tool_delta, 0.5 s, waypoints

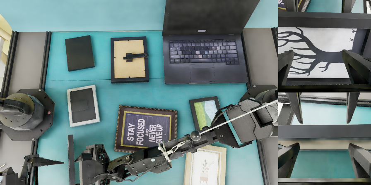R -199 711 -53, -86 49 -13, -14 1 99, 65. L -253 707 -61, 89 43 15, 16 -1 -99, 65. Camera 830, 0 96 29, 100 0 0

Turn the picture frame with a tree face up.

R501500500500500500500 L430496485499484501500
